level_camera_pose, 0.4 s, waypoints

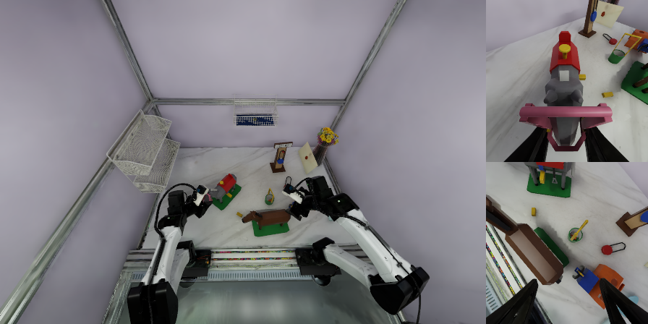R 238 702 326, -42 83 37, 54 -11 84, 85. L -175 756 365, 52 55 65, 78 -1 -62, 45. Camera 892, 1 77 63, 100 -1 0
R560675331458583537554489584085 L456689341552555565578499438045

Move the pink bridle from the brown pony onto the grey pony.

L456687343543569557579501439000
